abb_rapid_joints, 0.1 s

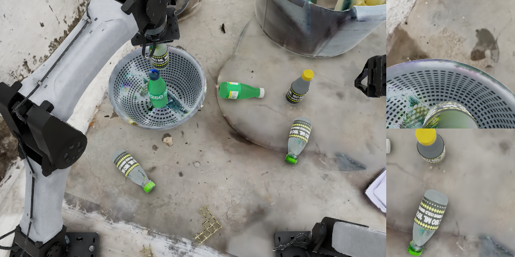R joints -13 77 96 -84 -6 -11, 275 -353 304, 44 1 -90, -1 -100 -1, 59. L joints -33 128 137 -73 -20 -39, 462 75 225, 53 7 -84, 17 -98 3, 28. Camera -19 -6 742, 41 -1 -91, -1 -100 1
T_ROB_R: MoveAbsJ [-12.9,77.3,96.4,-84.0,-5.8,-11.0], vmax, fine, tool0;
T_ROB_R: g_MoveTo 59.1;
T_ROB_L: MoveAbsJ [-33.4,127.5,136.7,-73.5,-20.4,-39.4], vmax, fine, tool0;
T_ROB_L: g_MoveTo 27.7;

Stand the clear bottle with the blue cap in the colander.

T_ROB_R: g_MoveTo 59.7;
T_ROB_L: MoveAbsJ [-32.5,127.1,133.2,-71.2,-21.3,-41.4], vmax, fine, tool0;
T_ROB_L: g_MoveTo 22.5;
